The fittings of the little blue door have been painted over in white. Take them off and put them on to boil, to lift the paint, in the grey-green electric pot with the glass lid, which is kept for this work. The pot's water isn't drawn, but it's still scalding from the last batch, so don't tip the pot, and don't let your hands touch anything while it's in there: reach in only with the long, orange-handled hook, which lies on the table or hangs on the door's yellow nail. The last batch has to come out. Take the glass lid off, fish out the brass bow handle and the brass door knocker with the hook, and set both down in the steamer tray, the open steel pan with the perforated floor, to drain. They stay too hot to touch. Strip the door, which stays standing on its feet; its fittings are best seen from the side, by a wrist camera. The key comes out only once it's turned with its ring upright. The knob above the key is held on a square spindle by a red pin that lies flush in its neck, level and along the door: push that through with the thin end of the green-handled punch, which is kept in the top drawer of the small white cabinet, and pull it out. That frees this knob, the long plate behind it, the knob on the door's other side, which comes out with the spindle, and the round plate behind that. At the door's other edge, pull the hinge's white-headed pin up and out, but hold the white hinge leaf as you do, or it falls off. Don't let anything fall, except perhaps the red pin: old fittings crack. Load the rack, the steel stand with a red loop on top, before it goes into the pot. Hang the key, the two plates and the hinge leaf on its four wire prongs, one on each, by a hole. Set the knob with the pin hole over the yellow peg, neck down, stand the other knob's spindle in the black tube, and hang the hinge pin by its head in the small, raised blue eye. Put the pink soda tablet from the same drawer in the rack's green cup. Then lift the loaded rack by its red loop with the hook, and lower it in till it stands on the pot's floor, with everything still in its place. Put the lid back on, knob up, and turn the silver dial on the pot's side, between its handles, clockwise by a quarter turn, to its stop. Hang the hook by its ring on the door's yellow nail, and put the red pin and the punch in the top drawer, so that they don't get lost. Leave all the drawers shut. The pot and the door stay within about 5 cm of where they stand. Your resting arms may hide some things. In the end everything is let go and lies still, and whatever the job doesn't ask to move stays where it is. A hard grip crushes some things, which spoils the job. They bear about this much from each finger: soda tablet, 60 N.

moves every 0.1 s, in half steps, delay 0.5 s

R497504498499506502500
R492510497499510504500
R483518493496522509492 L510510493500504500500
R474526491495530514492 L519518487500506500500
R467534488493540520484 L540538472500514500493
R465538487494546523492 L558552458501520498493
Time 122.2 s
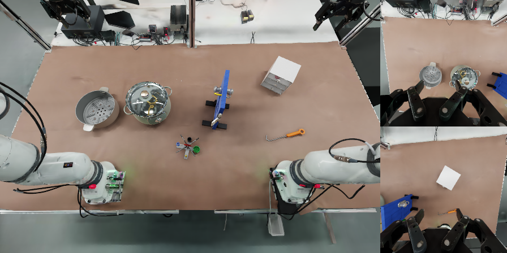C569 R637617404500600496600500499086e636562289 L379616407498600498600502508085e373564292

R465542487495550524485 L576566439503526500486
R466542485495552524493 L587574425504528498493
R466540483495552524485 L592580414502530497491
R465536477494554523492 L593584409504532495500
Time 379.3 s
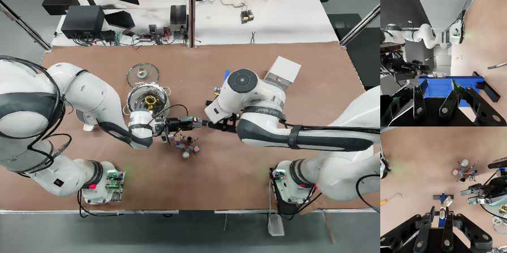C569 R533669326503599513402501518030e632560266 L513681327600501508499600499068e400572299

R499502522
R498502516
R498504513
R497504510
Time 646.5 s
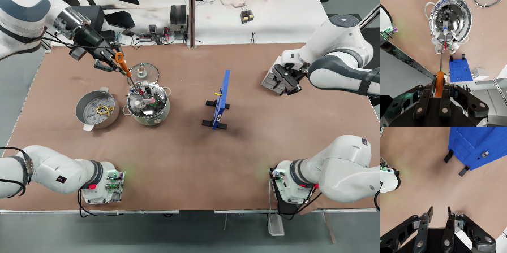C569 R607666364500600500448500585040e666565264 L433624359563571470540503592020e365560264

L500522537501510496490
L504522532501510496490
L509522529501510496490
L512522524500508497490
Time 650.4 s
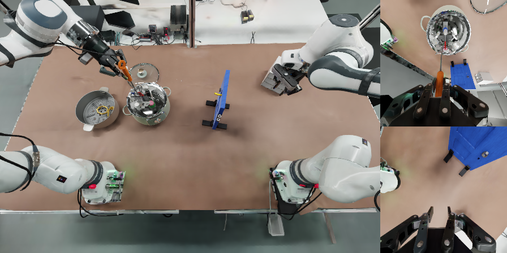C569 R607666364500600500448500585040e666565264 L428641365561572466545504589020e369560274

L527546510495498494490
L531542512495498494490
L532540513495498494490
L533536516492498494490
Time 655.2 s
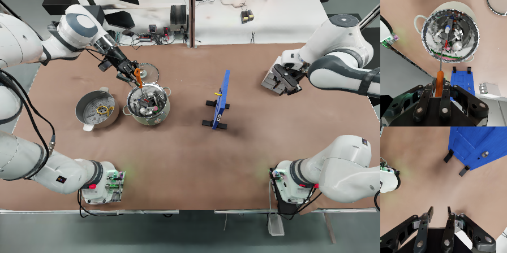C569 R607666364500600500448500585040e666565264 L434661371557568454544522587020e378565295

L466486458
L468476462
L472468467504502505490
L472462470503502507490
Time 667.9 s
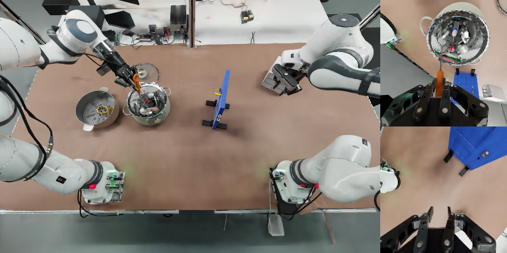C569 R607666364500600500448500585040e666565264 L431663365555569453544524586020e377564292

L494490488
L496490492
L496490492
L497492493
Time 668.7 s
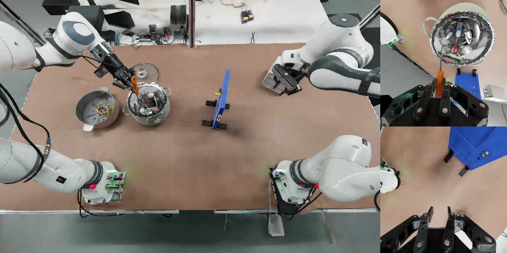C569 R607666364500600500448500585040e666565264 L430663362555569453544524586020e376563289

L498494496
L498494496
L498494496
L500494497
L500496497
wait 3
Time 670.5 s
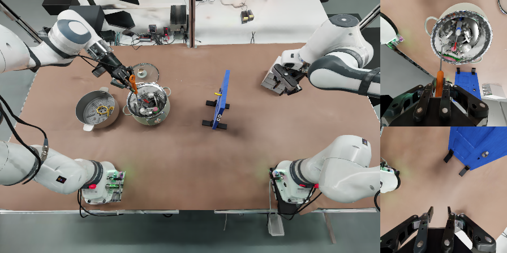C569 R607666364500600500448500585040e666565264 L429660362556569454544521587020e374562286

L533412502496496502490
L576446498499494502490
L614474496500490500490
L647498495502486497490
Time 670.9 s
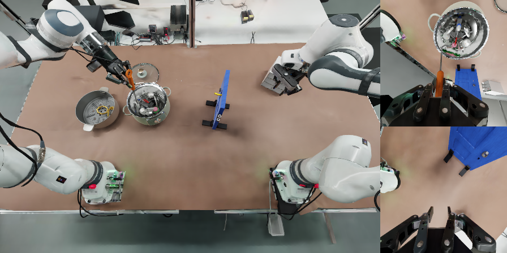C569 R607666364500600500448500585040e666565264 L429649361557569455544520587020e372561282

L665512494501484491490
L667526490500482490490
L663534490501480488490
L658542493500480490490
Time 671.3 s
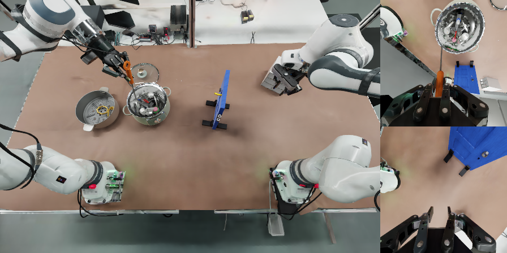C569 R607666364500600500448500585040e666565264 L433638361556571457543519588020e372560278

L657550495500480490490
L654562498498480489490
L652570501498482489490
L649580502498482489490
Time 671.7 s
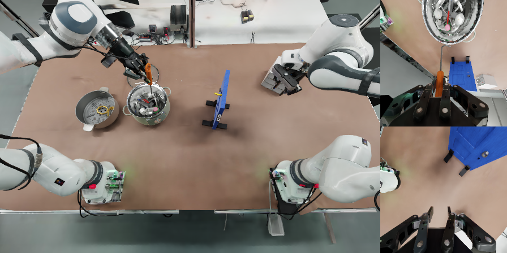C569 R607666364500600500448500585040e666565264 L456641360559572464539514591020e374560277

L648588504498482489490
L646594502499484487490
L644600503501484488490
L634596506501486488490
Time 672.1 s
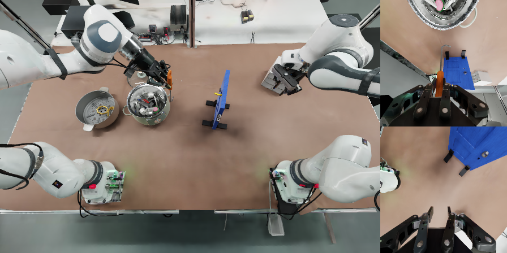C569 R607666364500600500448500585040e666565264 L477648358565571472532508594020e379561278

L629588509501486488490
L609570513498488489490
L593556515497490490490
L565534515496492492490
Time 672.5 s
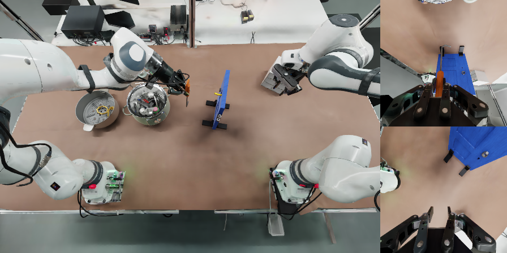C569 R607666364500600500448500585040e666565264 L497661357569569480524504597020e387563284

L545516516496494492490
L534506515496496492490
L529502511496496492490
L526502509495496494490
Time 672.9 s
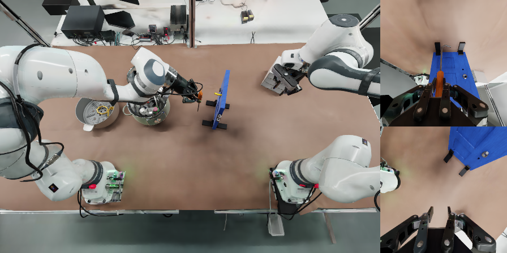C569 R607666364500600500448500585040e666565264 L511674356572568486519500598020e397567290

L524504508495496494490
L524506508495496494490
L524506508495496494490
L524506508495496494490
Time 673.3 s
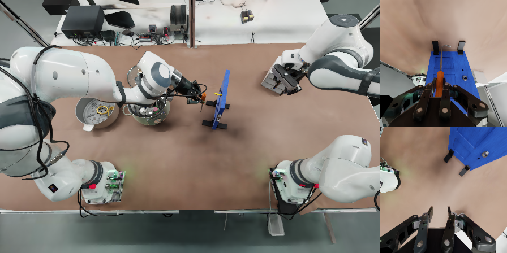C569 R607666364500600500448500585040e666565264 L515676357573567487518500598020e400569293

L524506508495496494490
L524506508495496494490
L523506506495496496490
L518506503
L512504501
L507500500
L504498501
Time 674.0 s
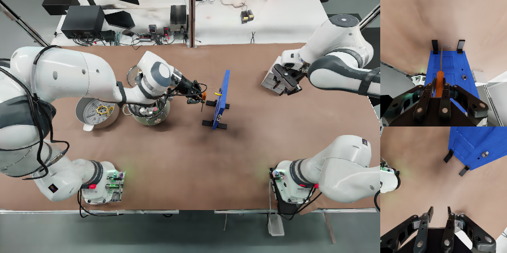C569 R607666364500600500448500585040e666565264 L516676357573567487517500598020e400570293

L503498500
hold
hold
hold
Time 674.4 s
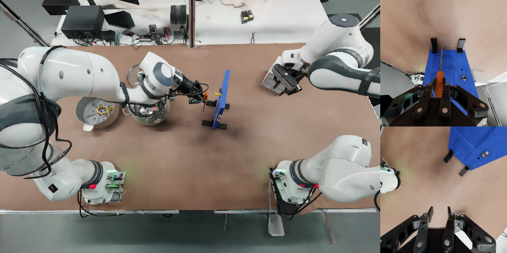C569 R607666364500600500448500585040e666565264 L518677358574566487517501599020e402571294

hold
L510496500497500498490
L517494500
L523494499498500496490
L526494499496500495490
L524496498
L522498496
L517498497
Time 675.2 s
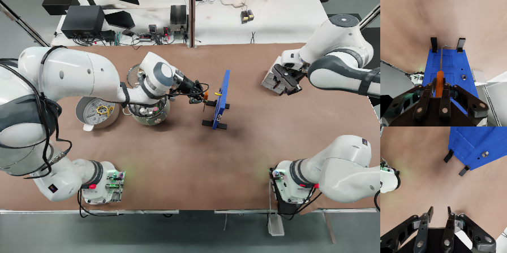C569 R607666364500600500448500585040e666565264 L518676358575565487516501599020e402571294

L517498497
L518500496
L521500495
L521500495
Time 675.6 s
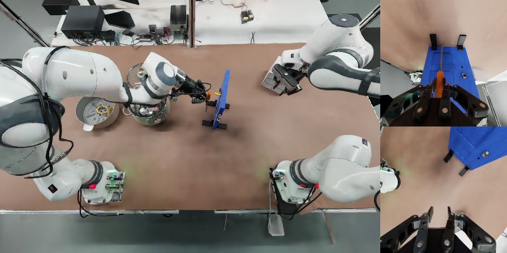C569 R607666364500600500448500585040e666565264 L522676358576564487516501599020e403572295

L517500497
L511500498
L507500500
L504500501
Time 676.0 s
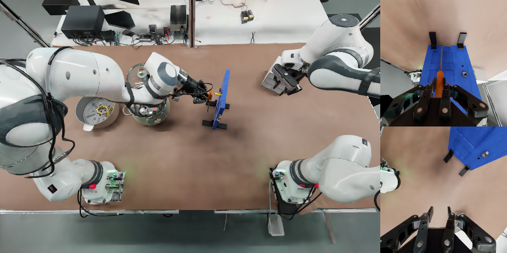C569 R607666364500600500448500585040e666565264 L524676357576563486517501599020e404572295

L503498500
hold
hold
hold
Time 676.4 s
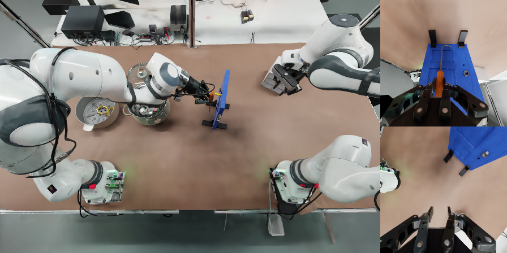C569 R607666364500600500448500585040e666565264 L526676357576563486517501598020e405573296

hold
hold
hold
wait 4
L504502501
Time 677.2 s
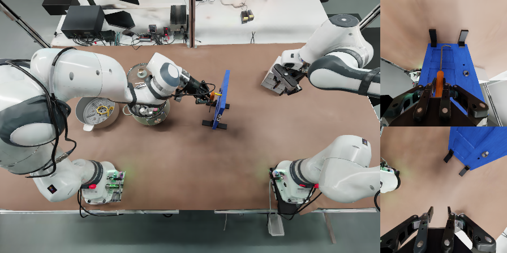C569 R607666364500600500448500585040e666565264 L526675357576563486517502599020e406573296

L508504499
L515506496
L517510497
L520510497
L521512498
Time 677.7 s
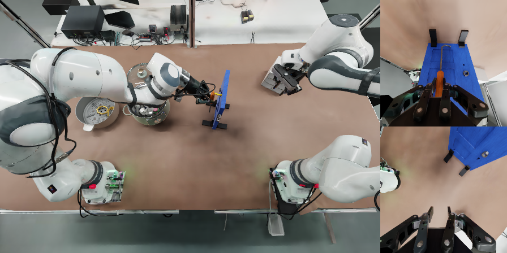C569 R607666364500600500448500585040e666565264 L526675357576563486516502599020e406573296

L521510498
L521510498
L518510498
L518512498
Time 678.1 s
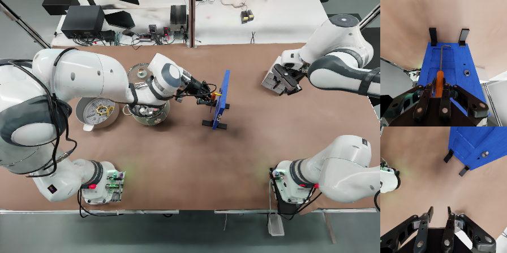C569 R607666364500600500448500585040e666565264 L528676356576563486516502599020e406573296

L517514497
L517516497
L514512498
L511508498
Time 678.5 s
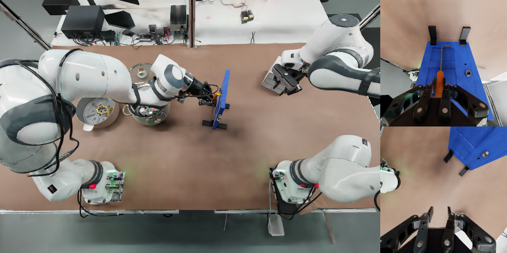C569 R607666364500600500448500585040e666565264 L530677356576563486516502599020e408575297

L508504499
L507502497
L505502496
L504502498
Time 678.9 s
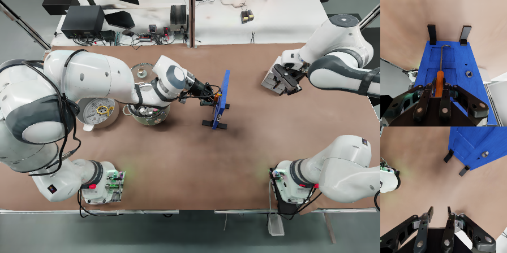C569 R607666364500600500448500585040e666565264 L532678356576563486516503599020e409576298

hold
hold
hold
hold
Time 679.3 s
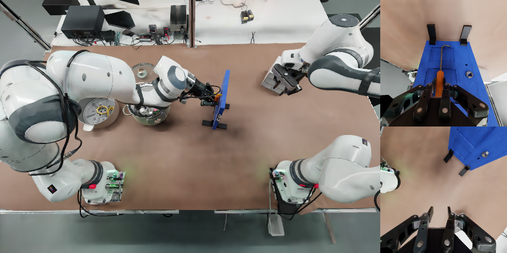C569 R607666364500600500448500585040e666565264 L533679356576563486516503599020e409576299

L499502502500500500524
L500502500500500500524
L501500498500500500524
L501500498500500500515
hold
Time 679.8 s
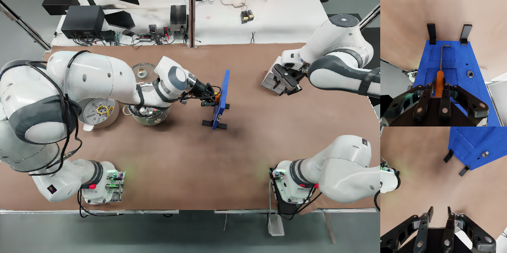C569 R607666364500600500448500585040e666565264 L533679356576563486517502599020e410576298

hold
hold
hold
hold
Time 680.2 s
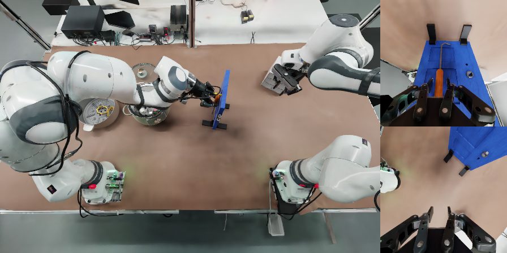C569 R607666364500600500448500585040e666565264 L533679356576563486516502599042e410576298

hold
hold
hold
L486490502
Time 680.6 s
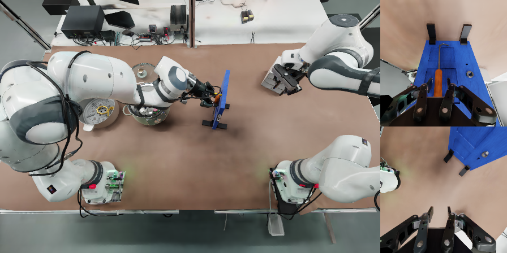C569 R607666364500600500448500585040e666565264 L533679356576563486516502599043e410576298

L475480504
L455464507
L438446504
L420436501
L404434500498506503500
L387458512502508511500
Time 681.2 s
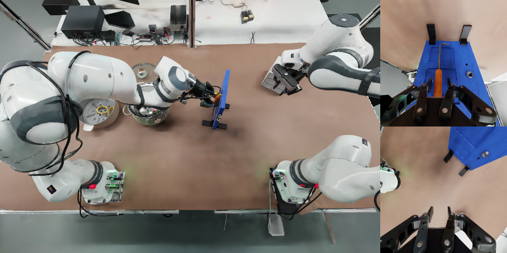C569 R607666364500600500448500585040e666565264 L533679356576563486516502599043e410576298

L377486527504512518500
L367510544507512525500
L361526555507514527500
L359532561509514529500
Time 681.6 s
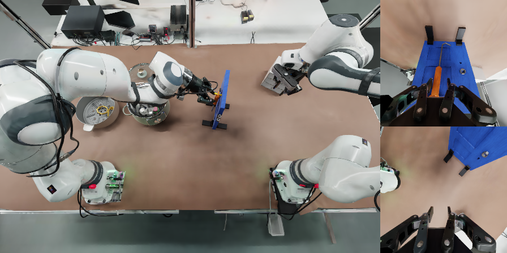C569 R607666364500600500448500585040e666565264 L528673360577563488514501599043e406574297

L361532562509514529500
L363530564511514530500
L367530564508514530500
L369528568508514530506
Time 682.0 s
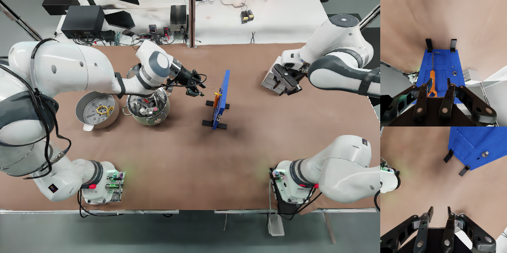C569 R607666364500600500448500585040e666565264 L513671368572568489516499599043e400570295

L371528572508514530506
L372532578508514530512
L373538581507514532507
L371540582507514532512
